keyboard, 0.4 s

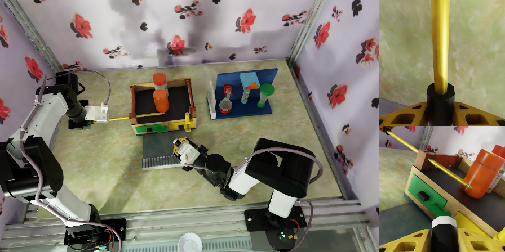R -49 718 364, -70 6 71, 64 -40 66, 19. L -402 719 462, -12 96 25, 13 27 -95, 18. Camera 841, -2 85 52, 100 2 0

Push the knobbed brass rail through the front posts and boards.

R> x12 L> d12 f1 w2 x18
